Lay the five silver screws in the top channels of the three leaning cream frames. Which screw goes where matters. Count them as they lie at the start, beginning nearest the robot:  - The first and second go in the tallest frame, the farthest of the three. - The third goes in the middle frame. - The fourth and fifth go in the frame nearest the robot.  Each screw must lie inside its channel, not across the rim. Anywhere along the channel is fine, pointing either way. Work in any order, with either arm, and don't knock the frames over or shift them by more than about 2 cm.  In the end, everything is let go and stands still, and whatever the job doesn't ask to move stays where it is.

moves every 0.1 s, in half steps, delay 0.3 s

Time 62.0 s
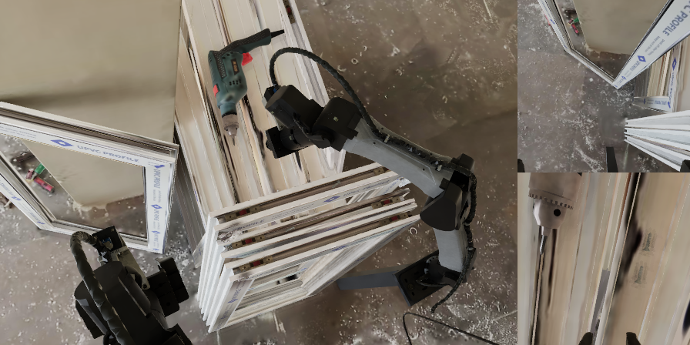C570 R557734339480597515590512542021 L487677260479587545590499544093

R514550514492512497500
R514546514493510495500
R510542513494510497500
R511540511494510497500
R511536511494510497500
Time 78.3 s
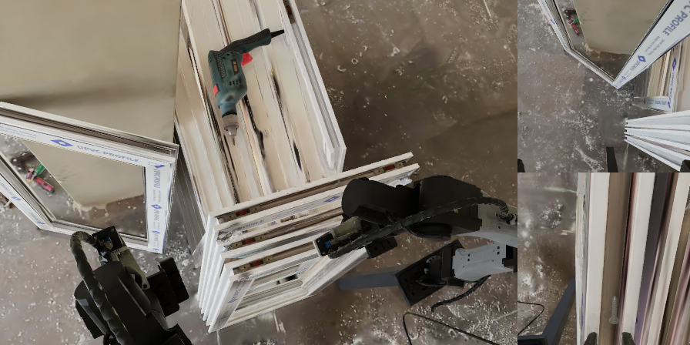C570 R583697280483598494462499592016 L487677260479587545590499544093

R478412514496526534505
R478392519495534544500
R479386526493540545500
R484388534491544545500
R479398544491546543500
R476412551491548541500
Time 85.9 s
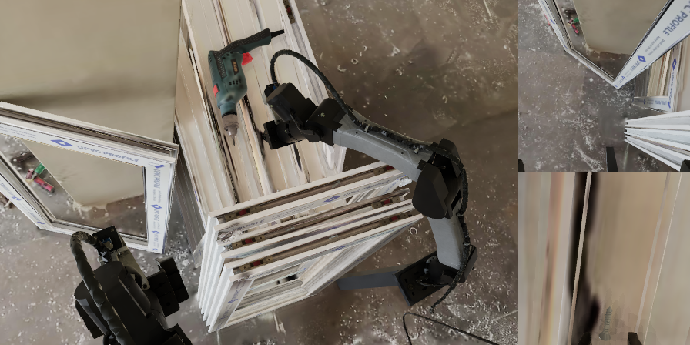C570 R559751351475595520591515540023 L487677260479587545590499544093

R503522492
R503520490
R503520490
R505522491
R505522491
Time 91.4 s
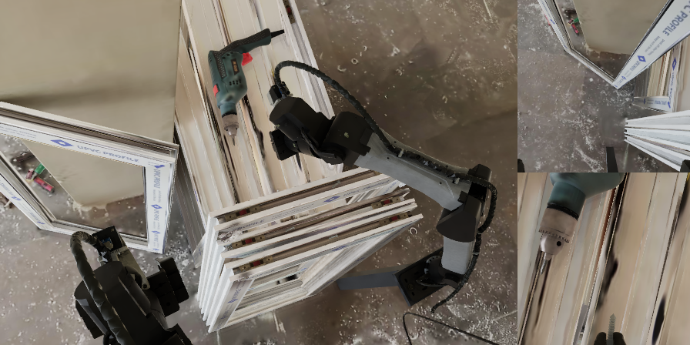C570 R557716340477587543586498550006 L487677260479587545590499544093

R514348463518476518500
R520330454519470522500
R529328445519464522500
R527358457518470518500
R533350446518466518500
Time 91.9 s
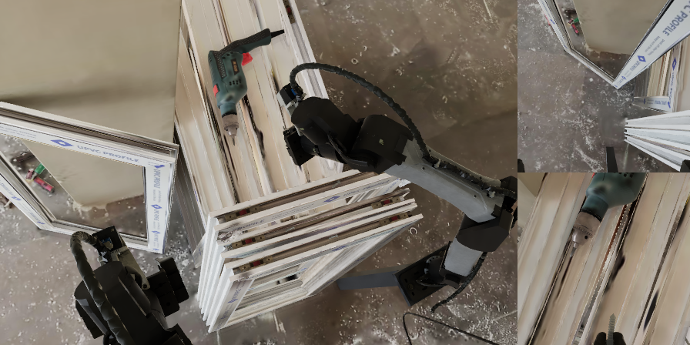C570 R558701333468585542579499561006 L487677260479587545590499544093

R540352436520460519500
R550350421520452517500
R544370439518462516500
R549386441518462514500
R549404443517462510500
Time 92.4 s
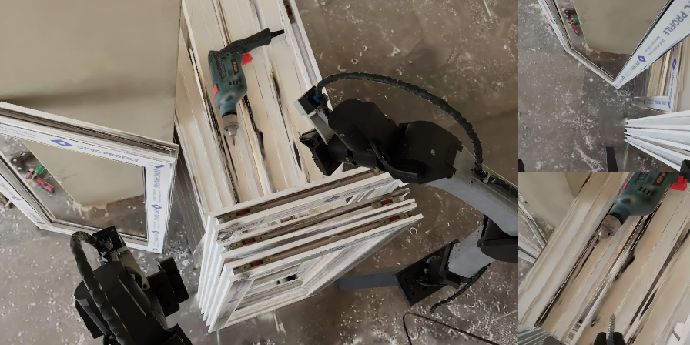C570 R563684322456582537564499577006 L487677260479587545590499544093

R544418449515466508500
R552424440515460506500
R558428434517454506500
R565438429518448502500
R567448426518446500500
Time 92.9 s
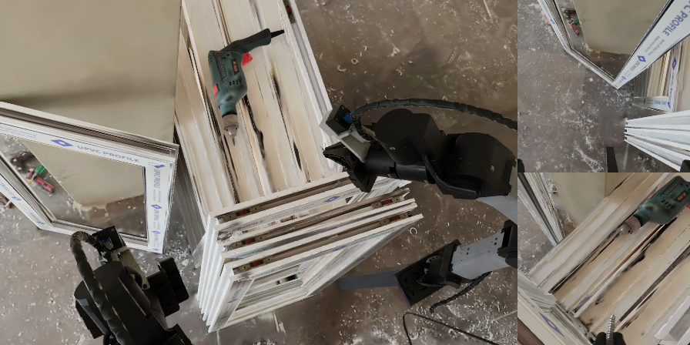C570 R570674311448580529543496590006 L487677260479587545590499544093

R565466431516446498500
R562484435515446494500
R559498441513446492500
R555502442511444491500
R555510446509444489500
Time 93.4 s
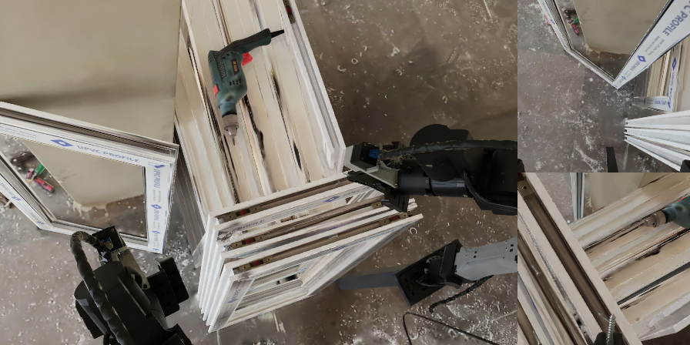C570 R579672300447583517516490598006 L487677260479587545590499544093

R555514448509444489500
R556522450507444489500
R554520452505448491500
R543504463504460498500
R536498468504464502500
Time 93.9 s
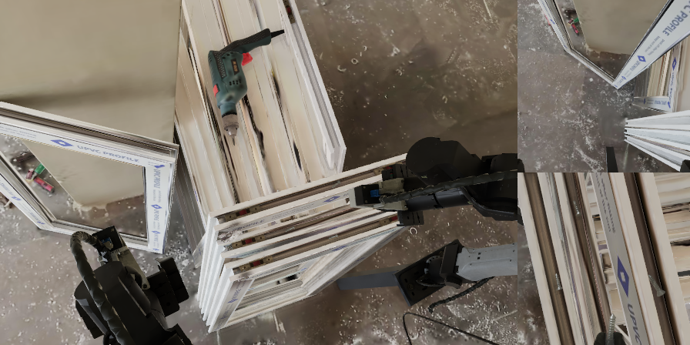C570 R587682291458591501483491598006 L487677260479587545590499544093

R534496472503468504500
R533496474503470504500
R531492478503474504500
R524484483503480506500
R520482488503486508500
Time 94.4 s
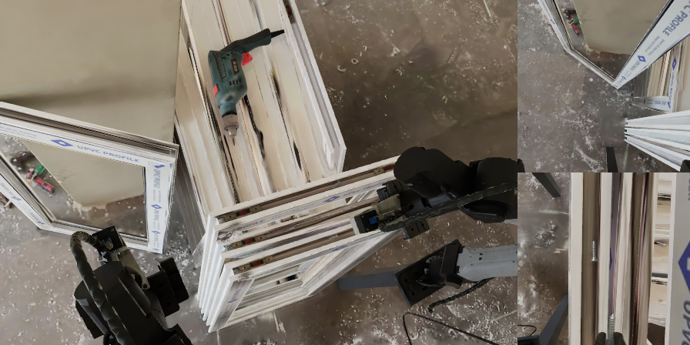C570 R593689286467594491462495592006 L487677260479587545590499544093

R513484492501492506500
R511490493501494506500
R509492495502496504500
R504496497500496502500
R504492498
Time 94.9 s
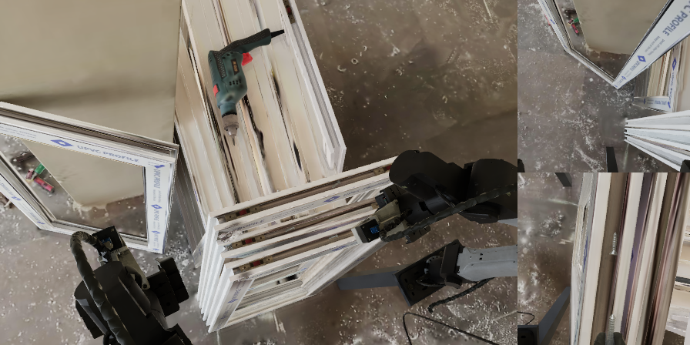C570 R595691285470595489456497590006 L487677260479587545590499544093

R504488498501498506500
R506484497501498508500
R506482497503498508500
R506480497503498508500
R506478497503498508500
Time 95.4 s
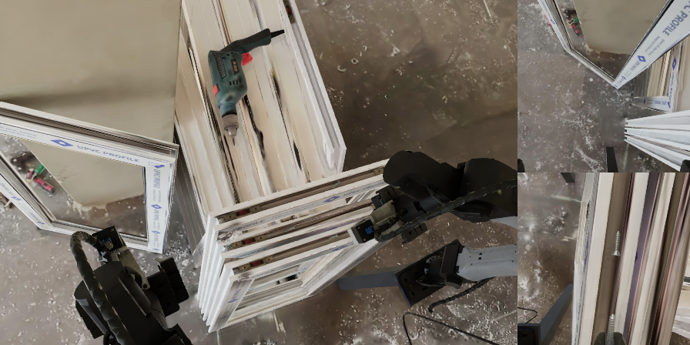C570 R595694285473595487455499589006 L487677260479587545590499544093

R506478497503498508500
R504478498503498508500
R504478498503498508500
R504478498503498508500
R504478498503498508500
R504478498503498508500
R504478497503498508500
R504480498503498508500
R504480498503498508500
R504482498501498508500
R504484498501500508500
R504484498501500506500
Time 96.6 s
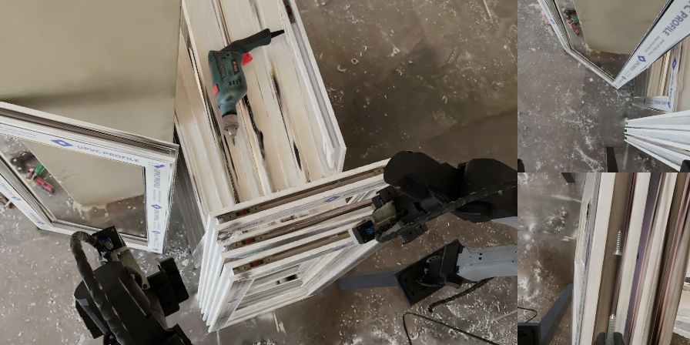C570 R595693284473595487455499589006 L487677260479587545590499544093

R504484498501500506500
R502486500501500506500
R502494498502500502500
R500502498504498500500
R500508498504498498500
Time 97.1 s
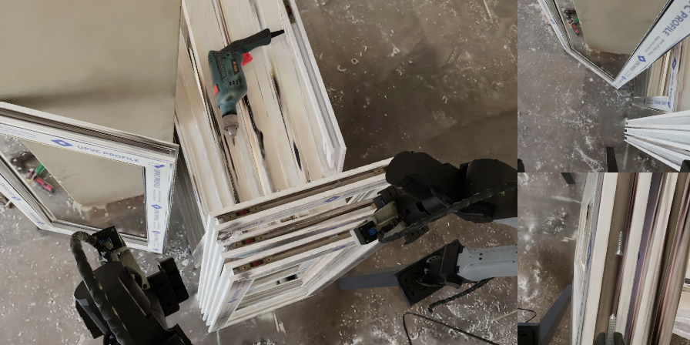C570 R595693284472595487454499589006 L487677260479587545590499544093

R500508498
R502514500504500497500
R502518502505500495500
R502522502505500493500
R500520504505500493500
R497518506505500495500
R497514508505502495500
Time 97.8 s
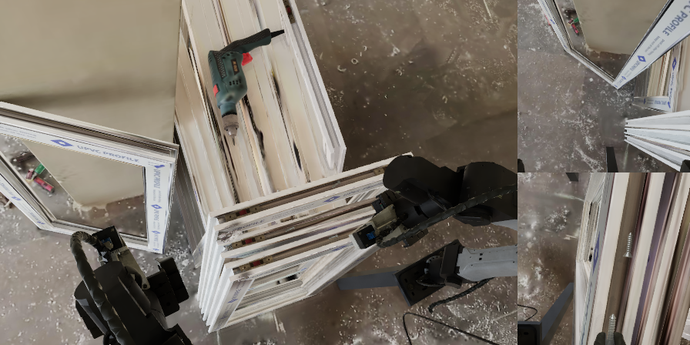C570 R595694283474596487453499588006 L487677260479587545590499544093

R499512508
R499510506
R499508506
R499508506
R499508506
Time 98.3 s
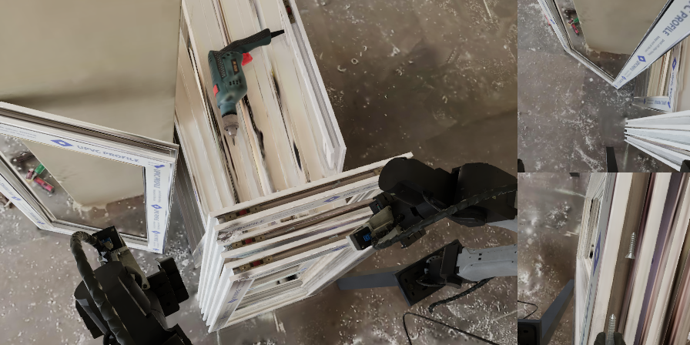C570 R595695283476596487452500588006 L487677260479587545590499544093

R499508506
R499508506
R499508506
R500506504
R498504502
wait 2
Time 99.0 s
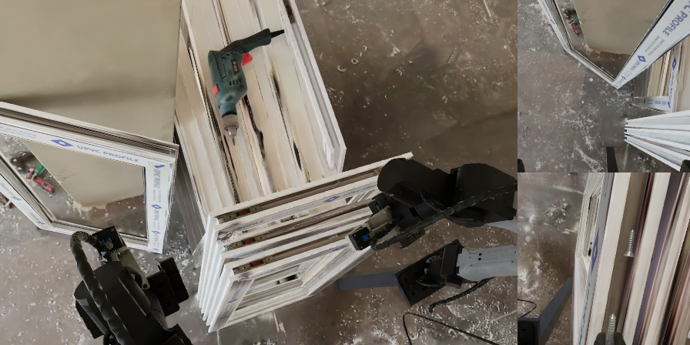C570 R595696283477597489452499588006 L487677260479587545590499544093

hold
hold
R500502500500500500514
R500500500500500500510
R500500500500500502505
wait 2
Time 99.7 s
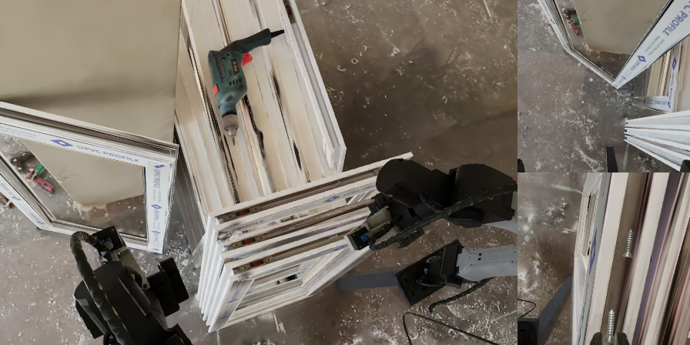C570 R595697283477597489453499588017 L487677260479587545590499544093

hold
R500496500
R502496500
R502496500
R502496500
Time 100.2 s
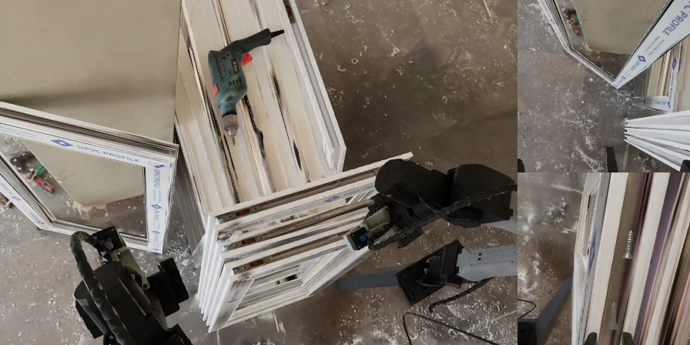C570 R595697284477597489453499588016 L487677260479587545590499544093

R502494500
R502494500
R502496500
R502496500
R502494500
R502496500
R502496500
R502496500
R502496500
R502496500
R494468503499510510506
R487442507496520520506
R477412509494532530500
R475394511491538537500
R472392515489542539500
R472398519486544537500
R465406526484546536500
R460414533484546534500
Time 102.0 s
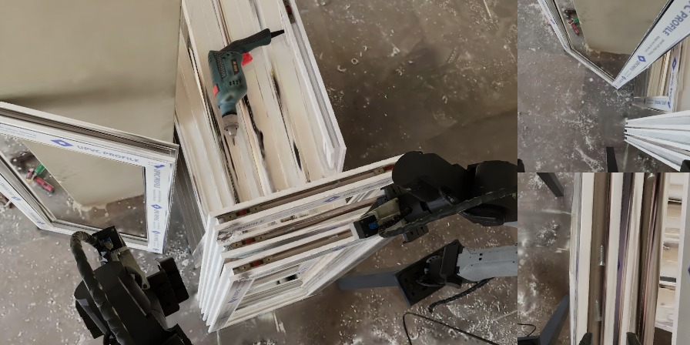C570 R591685286462592493468494595021 L487677260479587545590499544093

R453426543482548532500
R446436550480548530500
R436454561479550526500
R432468566477550523500
R429482574475552521500
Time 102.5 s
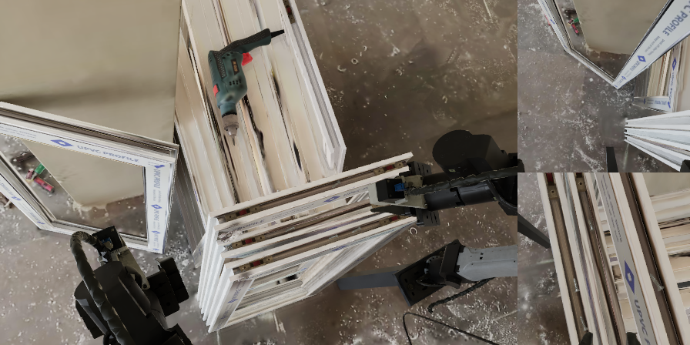C570 R586670292443582500497498600021 L487677260479587545590499544093

R428492578476552519500
R444490560484538516500
R446502560484536512500
R446510564483538510500
R452508561487534508500
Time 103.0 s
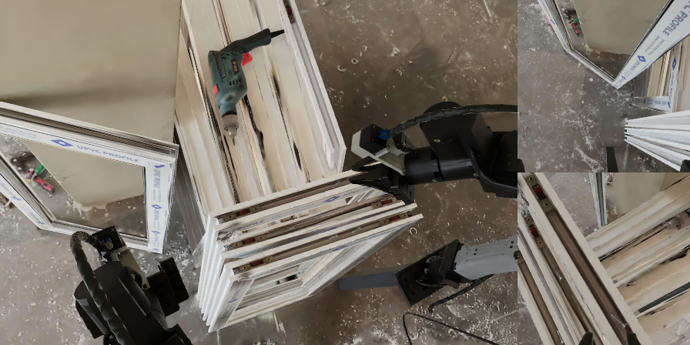C570 R575670304439579506527514595021 L487677260479587545590499544093

R450526563485534506500
R450534561481536504500
R455530557483532504500
R455544555482534502500
R455552553480534500500
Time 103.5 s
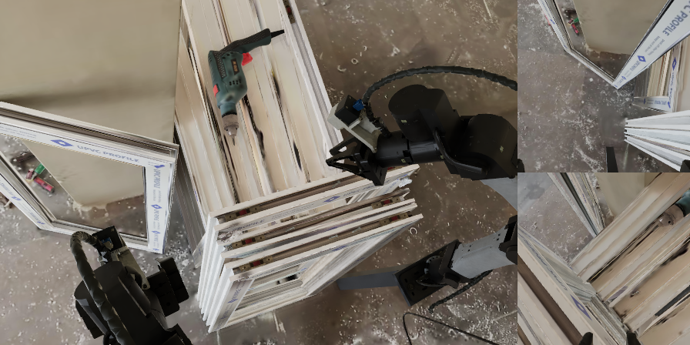C570 R568676312440580508544525586021 L487677260479587545590499544093

R460546546482530500500
R463560544478530497500
R463566540476530495500
R466556534480526498500
R467566524476526495500
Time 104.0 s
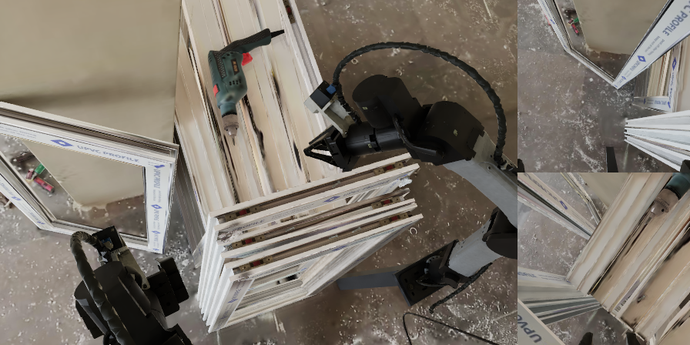C570 R562688320446584506560534572021 L487677260479587545590499544093

R470572519474526495500
R474564515476524495500
R479576510473524491500
R481586506469526488500
R484576502473522489500
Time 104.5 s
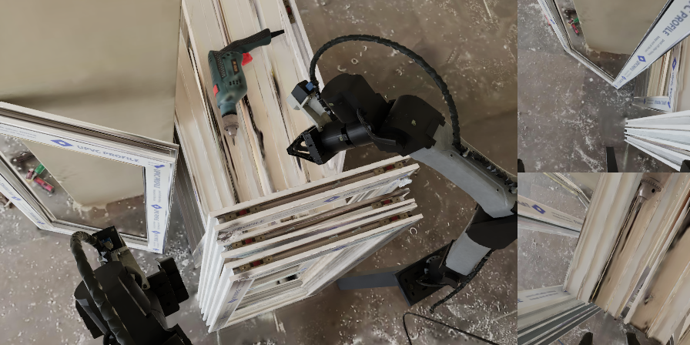C570 R558701323452588501573539556021 L487677260479587545590499544093

R490584497469524486500
R493586493468524484500
R495570493473520487500
R501580490470522482500
R508586485466526478500
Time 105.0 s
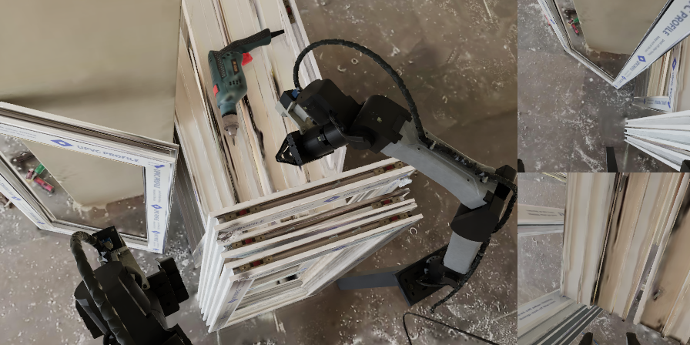C570 R557714322459591492583541539021 L487677260479587545590499544093

R510568487472522483500
R518576484468524478500
R522576481469524476500
R518562486474520479500
R524566483473520475500
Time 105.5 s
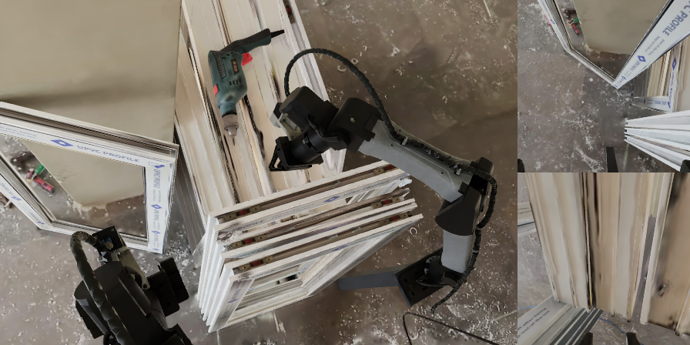C570 R557726320466592482590537522021 L487677260479587545590499544093

R526560483475520475500
R528556483475522477500
R526546487480516480500
R524544487480514481500
R522540486482512482500
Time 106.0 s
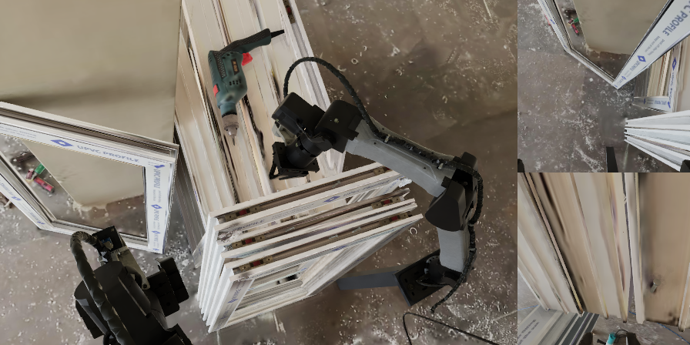C570 R560735318473593473595529506021 L487677260479587545590499544093

R522538486484512482500
R524538487484512482500
R524536487484512482500
R524536487484510482500
R524538487484510482500
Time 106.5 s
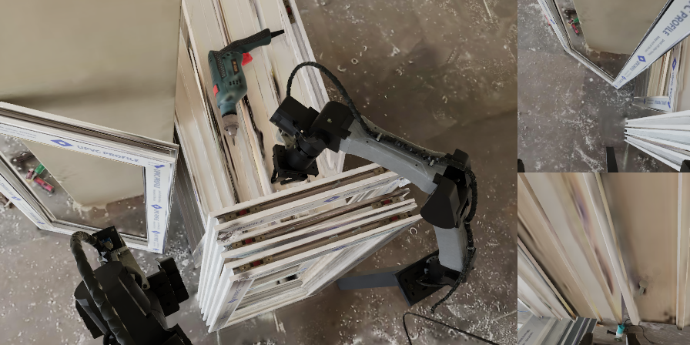C570 R562739317477592469597523497021 L487677260479587545590499544093

R522534488486508484500
R519528490490506487500
R517522492491504489500
R517520492491502489500
R515518494493502491500
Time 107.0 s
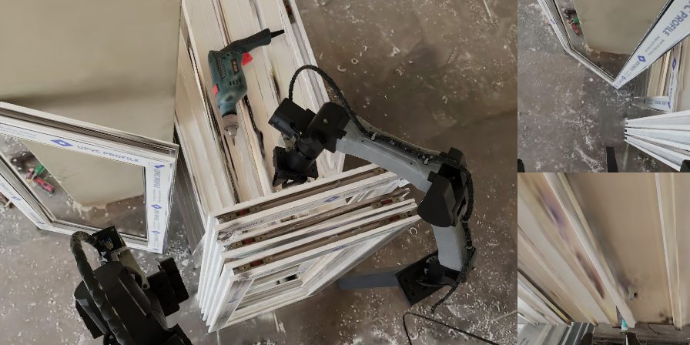C570 R563742316480592466598519492021 L487677260479587545590499544093

R515518494493502491500
R515518494493502491500
R513518493493502491500
R513516493493502491500
R513516493493502491500
R511514495495500491500
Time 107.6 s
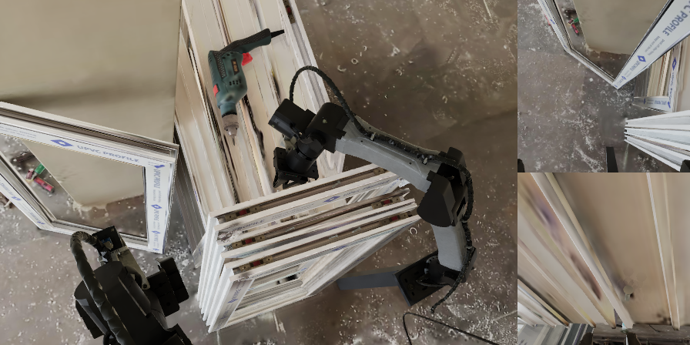C570 R564743315481592465598517491021 L487677260479587545590499544093

R511514495495500493500
R508512497495500493500
R508510497497500494500
R508510497497500494500
R506510497497500496500
R506510497497500496500
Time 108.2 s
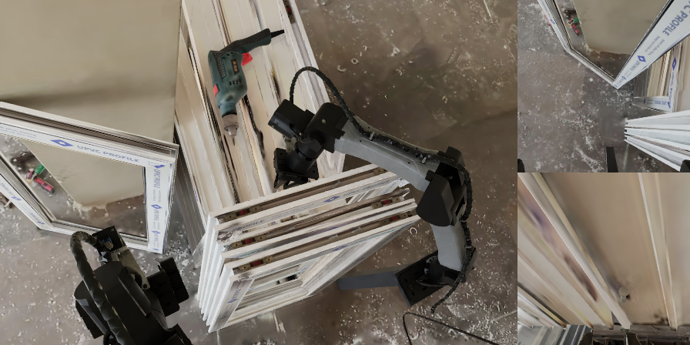C570 R564744315482591464598516490021 L487677260479587545590499544093

R506510497497500496500
R506510497497500496500
R506510497497500496500
R506510497497500496500
R506508499
R504504498
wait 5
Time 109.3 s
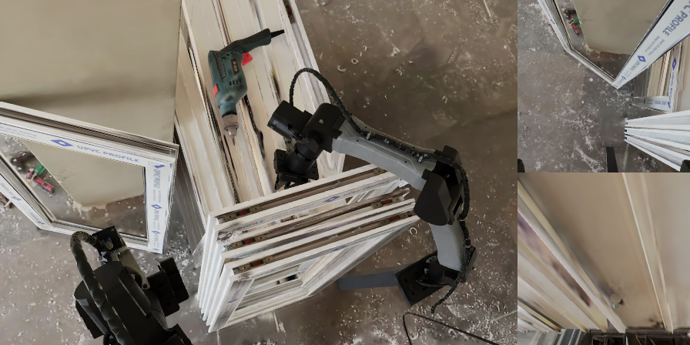C570 R565745315484591462599513490021 L487677260479587545590499544093

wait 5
R500508504
R499520508
R499520506
R499528508
R499530506
R499532506
R499528506
R499526506
R500528504
R500530504
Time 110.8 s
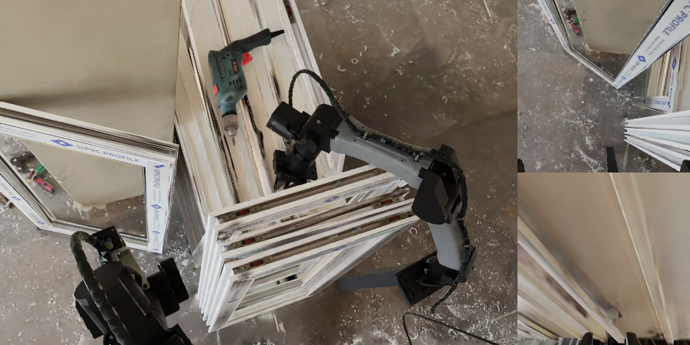C570 R565749316484591462599513489021 L487677260479587545590499544093

R500530502
R500524504
R500518502
R500514504
R500514502
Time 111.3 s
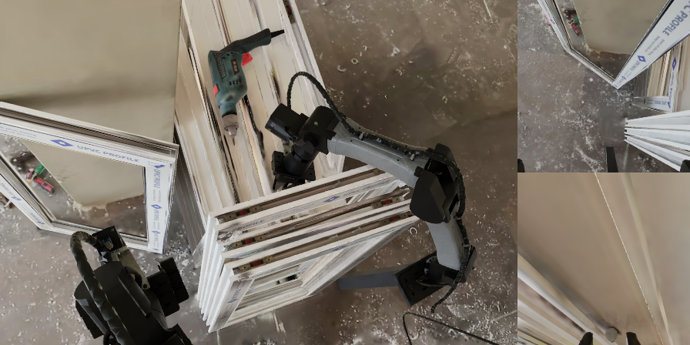C570 R566751316484591462599513489021 L487677260479587545590499544093

R500514504
R500514502
R500514502
R500514502
R500514502
R500514502
R500514502
R500514504
R501514506
R502514504506498499500
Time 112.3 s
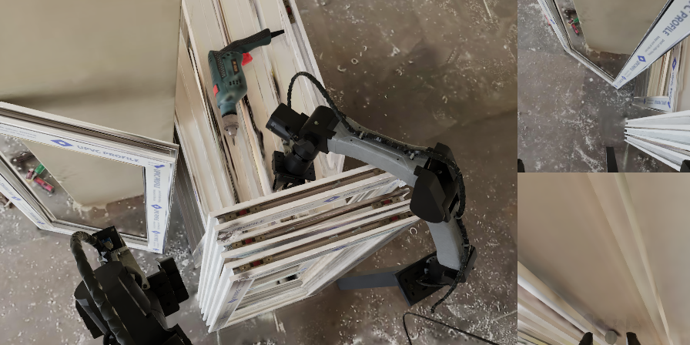C570 R565751316482590460598514488021 L487677260479587545590499544093

R502514504
R503514504504498497495
R502514504504498497495
R502514504504498497494
R499512506506498499494
R499512506506498499494
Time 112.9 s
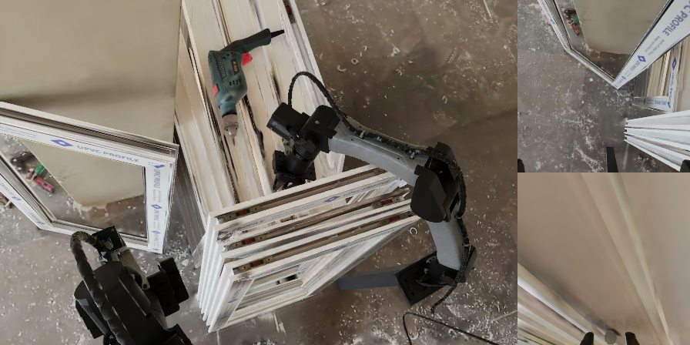C570 R566751316482590460598514488017 L487677260479587545590499544093

R499512506504498498495
R500512504504498498495
R497512506504498498495
R497512506506498499495
R497512506504498498495
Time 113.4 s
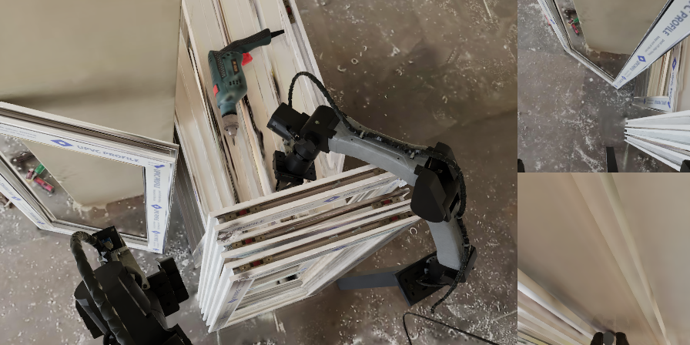C570 R566751316482590460598514488006 L487677260479587545590499544093

R500512504504498498495
R500512504504498498495
R500512504504498498507
R500512504
R500512504
R500512504
R500510504
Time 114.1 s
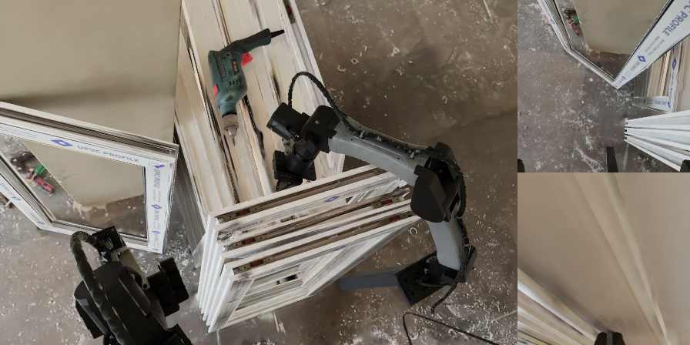C570 R566751316482590461598514488006 L487677260479587545590499544093

R502510504
R502510504
R502510502
R502510504
R502510504
R502510504
R502510504
R502510504
R499480510508500501500
R496448516511500505500
R501436512520488504500
R503424510530476504500
R505410507536464502500
R508398501536458502500
R504386500536454504500
R504380500536454506500
R501376508535456508500
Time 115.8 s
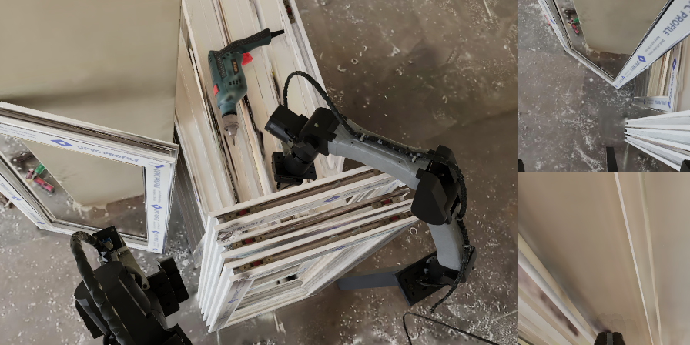C570 R566749317489595471599513505006 L487677260479587545590499544093

R499372512535456510500
R497362526539458515500
R496352532540460519500
R495340538539464525500
R493330539541464529500
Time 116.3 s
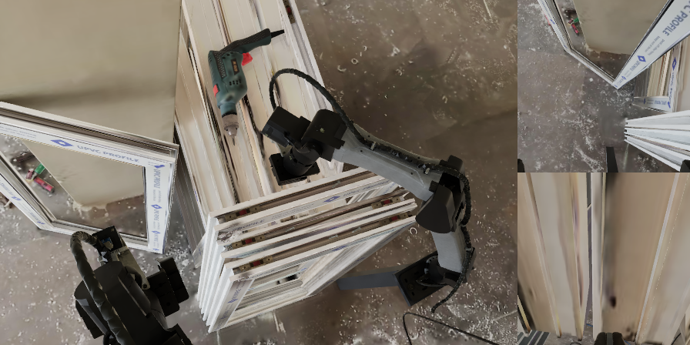C570 R563737319492599488593512535006 L487677260479587545590499544093

R499360524529474524500
R506356521529476526500
R508348517529474528500
R507328511532470532500
R505348505527476527500
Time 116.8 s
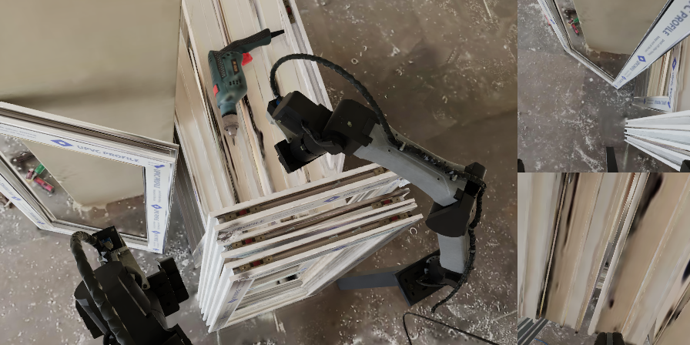C570 R560720326481598506582513555006 L487677260479587545590499544093

R510342497527474529500
R517348480527470527500
R520342466527462527500
R520362470521470525500
R519364456521466525500
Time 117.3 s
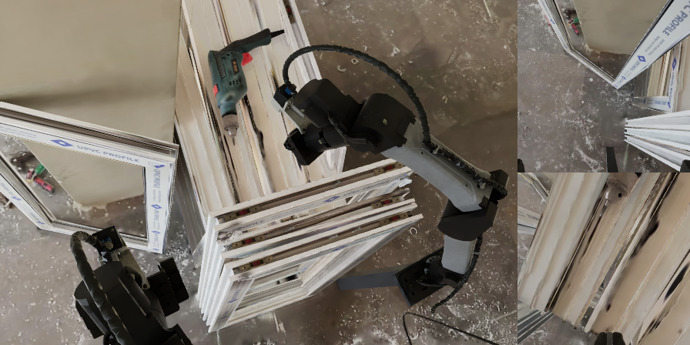C570 R559703328468594515570512570006 L487677260479587545590499544093

R519372440519460522500
R523374422520452520500
R527368413520446520500
R529374409518444520500
R533382407518442518500
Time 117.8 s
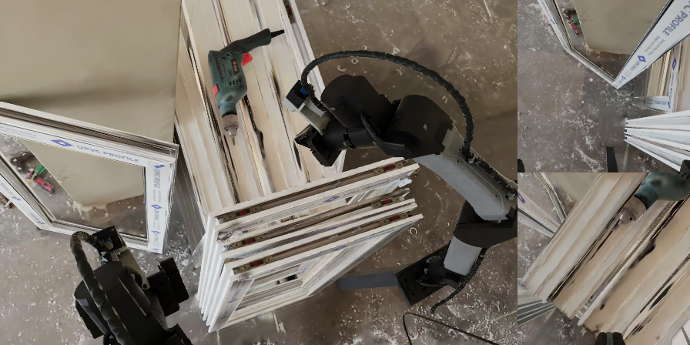C570 R560688323458589519553507585006 L487677260479587545590499544093

R537404408516442514500
R539416408517442510500
R540430416515442508500
R540444422516444504500
R538462436516446500500
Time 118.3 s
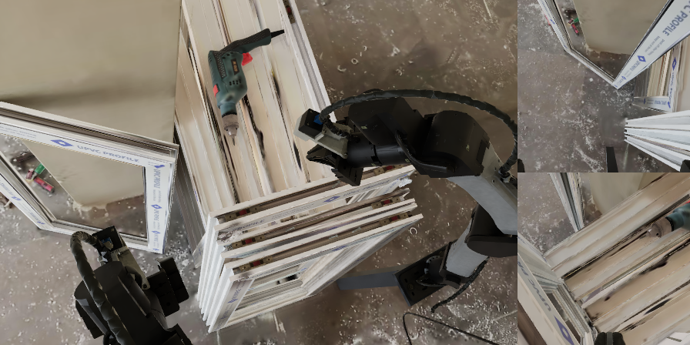C570 R562676310450586513522498598006 L487677260479587545590499544093

R537472444514450498500
R534474456510462499500
R528474467504474500500
R521474472498484504500
R519476476496490503500
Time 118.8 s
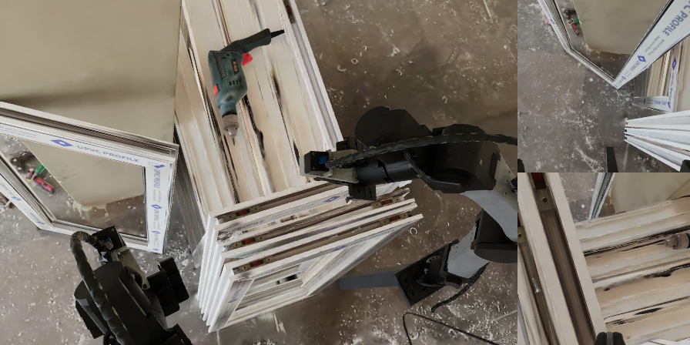C570 R564677302454588507491488599006 L487677260479587545590499544093

R513480477494494503500
R511486479492496503500
R508490481492496503500
R506492481492496503500
R506488481492496503500
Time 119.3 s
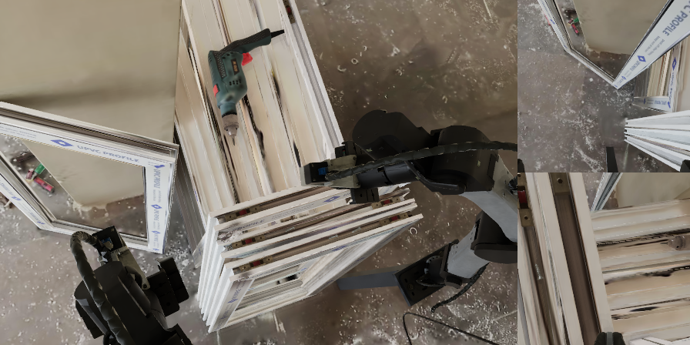C570 R565678301456589506486487598006 L487677260479587545590499544093

R504480482493496505500
R504478482493496507500
R506472481493496507500
R508468481493498509500
R508468481493498509500
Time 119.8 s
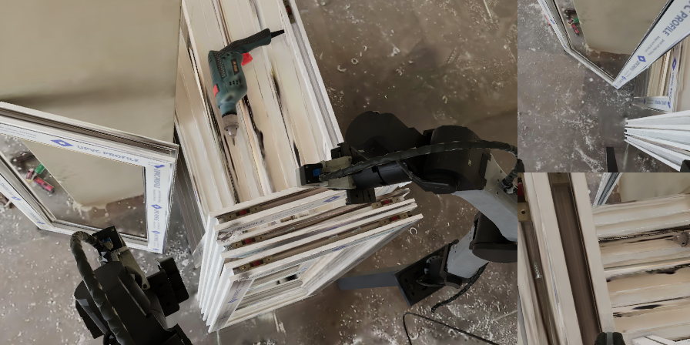C570 R565681301459591505485488598005 L487677260479587545590499544093

R509468479493498509500
R509468479493498509500
R511468479493498509500
R511468479493498509500
R511468479493498509500
R509468479493498509500
R509468479493498509500
R510470483495498509500
R510470483495498507500
